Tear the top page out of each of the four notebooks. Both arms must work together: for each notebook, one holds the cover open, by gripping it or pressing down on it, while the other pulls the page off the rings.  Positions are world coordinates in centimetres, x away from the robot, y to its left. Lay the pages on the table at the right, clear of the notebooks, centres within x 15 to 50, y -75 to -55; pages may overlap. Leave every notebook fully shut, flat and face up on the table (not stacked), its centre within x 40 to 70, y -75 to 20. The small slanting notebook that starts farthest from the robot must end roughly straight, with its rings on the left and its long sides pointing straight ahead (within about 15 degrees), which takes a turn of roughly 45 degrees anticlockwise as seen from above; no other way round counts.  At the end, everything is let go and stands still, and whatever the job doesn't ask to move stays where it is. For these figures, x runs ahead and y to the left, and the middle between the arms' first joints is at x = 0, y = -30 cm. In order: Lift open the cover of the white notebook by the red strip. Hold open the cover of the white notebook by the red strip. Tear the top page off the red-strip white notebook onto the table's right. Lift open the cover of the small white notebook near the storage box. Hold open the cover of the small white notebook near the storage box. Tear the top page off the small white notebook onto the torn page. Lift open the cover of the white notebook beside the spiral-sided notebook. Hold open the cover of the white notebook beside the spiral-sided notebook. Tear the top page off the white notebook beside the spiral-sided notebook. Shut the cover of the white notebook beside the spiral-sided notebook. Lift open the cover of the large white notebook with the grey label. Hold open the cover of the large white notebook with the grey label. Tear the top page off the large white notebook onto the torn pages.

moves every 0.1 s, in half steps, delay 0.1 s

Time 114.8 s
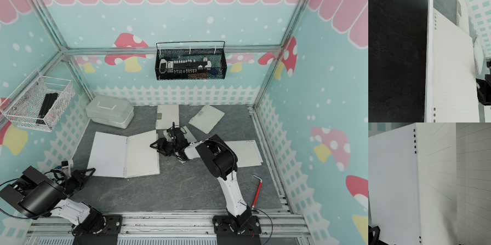C550 R451702376410538522538592499041 L385698341551535579549413508002

R437446492502498510470 L499494502
R459490493506498480478 L499494502
R485528495507500459493 L500494502
R503536493505500460495 L506496501
R509526488503498469500 L510498500499504494499
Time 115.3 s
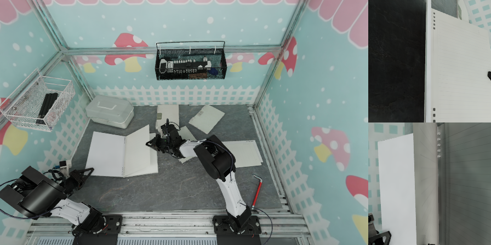C550 R444697378412541523542591503003 L383697342549535580550414507002

R507516484498498482500 L512498499499504494499
R506514480493498487500 L512498499499504494499
R505512478491500490500 L512498499499504494499
R505512478492500492500 L512498499499504494499
R505512478492500492500 L512498499499504494499
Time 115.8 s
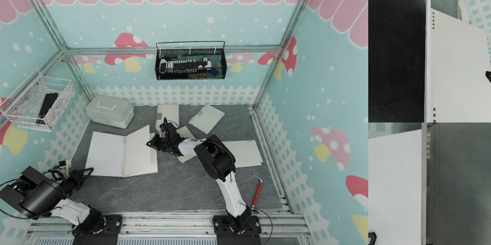C550 R444698378414546523548588506001 L383697342549535580550414507002

R505514478492500492500 L512498499499504494499
R505514478492500492500 L512498499499504494499
R505512478492500492500 L512498499499504494499
R505512478492500492500 L510500500
R505512478492500492500 L510500500
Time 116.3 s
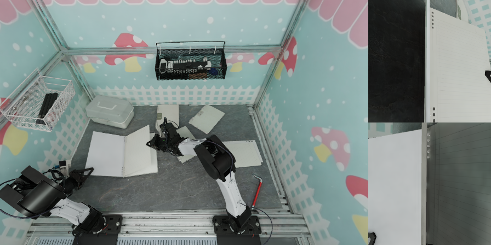C550 R444698378414546523548587506001 L383697342550535580550414507002

R495474479497500462500 L512498497
R486434476501500432500 L514498497
R489424478501502426500 L511500495
R505432476502504436500 L511504493
R521446485499504451500 L507508494
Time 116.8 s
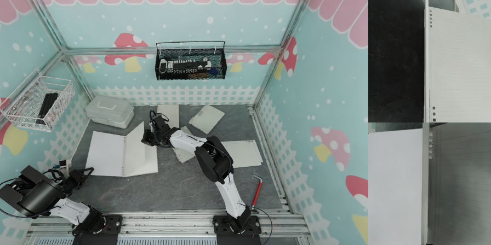C550 R439689378428565524568572510001 L384697342551534579549413506002

R521450493498504457500 L497512495
R550436511499502467500 L485520495501498506499
R583420530501502477500 L476528495503498512499
R615406545499502488500 L472534494502498516499
R636398563501502496500 L462538494504500526499
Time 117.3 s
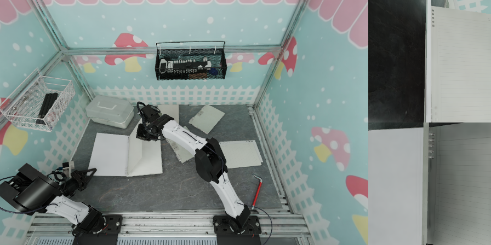C550 R441679377442578522581557510001 L388696341556527578534406508002

R649394575 L452544497505502540499
R660392588510506498500 L442550497508504554499
R642406582515508494500 L434556499509506566499
R628416575523512493500 L428560500511506573499
R619424571528516489500 L426564501512508579499
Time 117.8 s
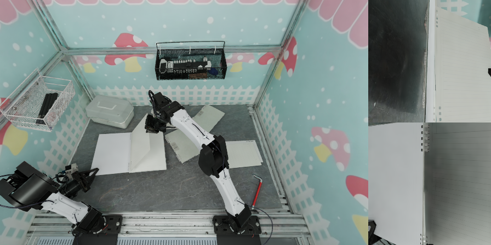C550 R450671380438578509578562508001 L391694340559519579518402511002

R601428565529518491500 L429554502509502566499
R547442518518508496500 L458520506504496528499
R507458484510498500500 L470514503500496516499
R502466481506498501500 L470514503499496515499
R510466490 L470514503499496515499
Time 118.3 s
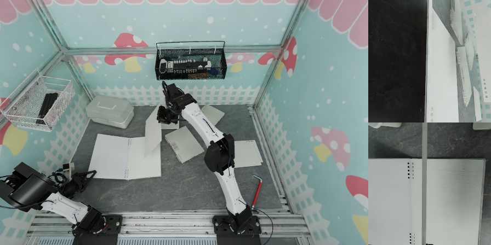C550 R464666391443579522582557507001 L386700340556530577542409505002

R515466493 L470514503500496516499
R515464493 L469514501500496516499
R515466493 L470514503499496515499
R515466493 L470514503500496516499
R515466493 L470514503500496516499
R515466493 L470514503499496515499
R515466493 L470514503500496516499
R515466493 L470514503500496516499
R513468493 L470514503499496515499
R511476493 L470514503499496515499
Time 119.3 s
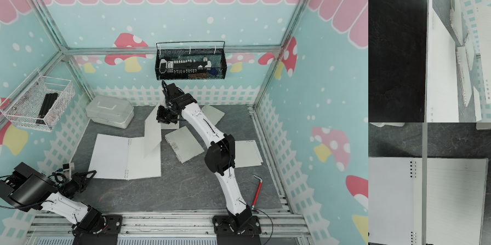C550 R464664391442578523581558509001 L386700340556530577542409505002

R509482496 L470514503499496515499
R509484496 L470514503500496516499
R509482496 L470514503500496516499
R509482496 L470514503499496515499
R509482496 L470514503499496515499
R509482496 L472514502499496515499
R509482496 L472514502499496515499
R519484494502506501500 L472514502499496515499
R529484491504510501500 L472514502499496515499
R544484488505518505500 L474504504500494518499
R552472492510524508500 L479490505500494518499
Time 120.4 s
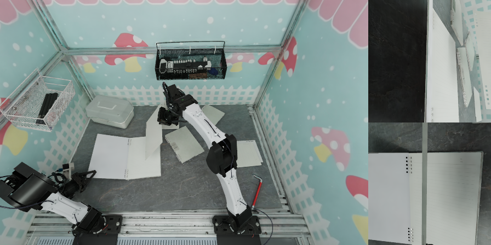C550 R466666387444580522583556506001 L385701340555531578542409506002

R561468496515532511500 L490468509501494522499
R565466506517536512500 L502452510500496525499
R573474504518542514500 L509448510498494527499
R581478504518546514500 L511448512497490523499
R593484501518552516500 L511450512496486519499
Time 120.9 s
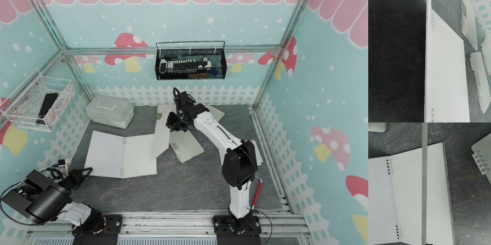C550 R480667382447578534581558494001 L383693341544543579561421509002

R601484501520556516500 L511450514496484519499
R613486499521560518500 L516450515496482519499
R620490497522564517500 L522450515496480519499
R636496493523572519500 L528454514495480522499
R646500491525576519500 L530458516493478524499
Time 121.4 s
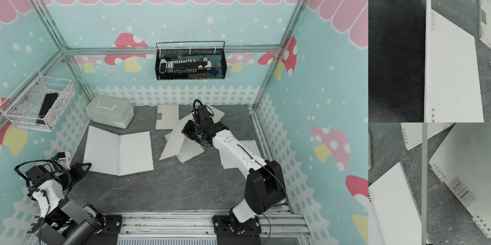C550 R503670376459572556572563472001 L386684343526555579576438518002

R657504488525582519500 L528466516493480522499
R663506487525584521500 L524472515492478520499
R666512482525584521500 L518474514494478520499
R668518480525584519500 L514468517499478521499
R667522476525584519500 L512462518501478522499
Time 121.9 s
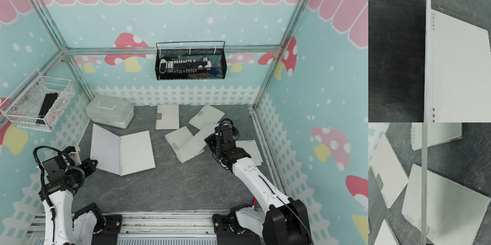C550 R531675369483563575550571452001 L394681344513564576585453525002

R666524474524582517500 L510464518501476522499
R667530470524582517500 L510464516503476520499
R665532468524580517500 L510466516503476520499
R645538471524570515500 L512466518503474520499
R626540475522562513500 L515466521501472522499
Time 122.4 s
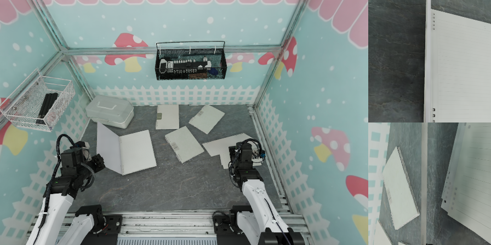C550 R564685361519556581516579441001 L401679346501569573590468530002

R577534488520540508500 L517468521501470520499
R541528499517522504500 L519470520503468520499
R518518506515512503500 L527474518505462513499
R512510507515508501500 L537476516506456509499
R511510504516506500514 L539478516509454504499
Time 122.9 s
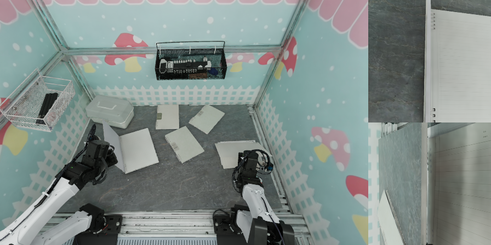C550 R575694358532554578502582443001 L410677350485572568591483538002

R510516498519506502509 L538478514512454499499
R510512498511506502527 L524484507512460497499
R507498504506506501519 L515482503511466495499
R505500505488504501527 L502482501512474497499
R506516499469506501516 L494482499510482500499
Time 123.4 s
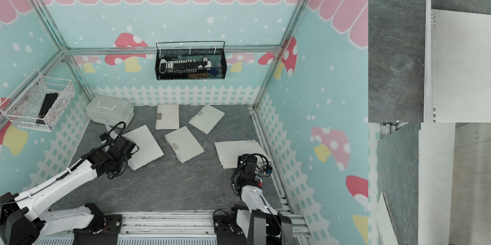C550 R576698358533553578501583444036 L420677353471572563582485555002

R509534484465506500509 L489490498508488500499
R508558461463506500500 L489496498508492500499
R507564441469506499500 L492502500506494501499
R508556437477504497500 L492510500506494501499
R507530431485504497500 L494508499506494501499
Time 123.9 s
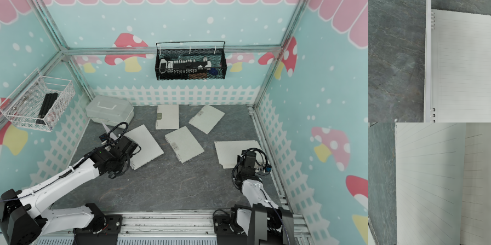C550 R576703356532565569500573432045 L419677353469572563581484557002

R509504432491504496500 L496506499504496499499
R507496451493504497500 L495504497
R503512467490502500500 L495504497
R500528473486502501500 L497504497
R499528480488502503500 L497504497
